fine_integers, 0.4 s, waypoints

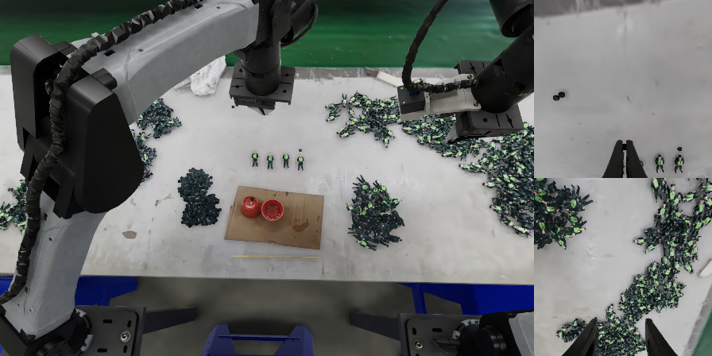R 313 -273 123, 5 5 -100, 100 2 6, 43. L 390 17 49, 5 -2 -100, -12 -99 1, 5. Camera 58 -4 548, 36 3 -93, 2 -100 -2
31313,-27262,12330,21956,22410,1184,4334,39023,1663,4862,31199,-1946,817,524

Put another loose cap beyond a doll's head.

31292,-27257,12344,21965,22423,1198,4304,34803,-2235,4745,30997,-186,1235,60
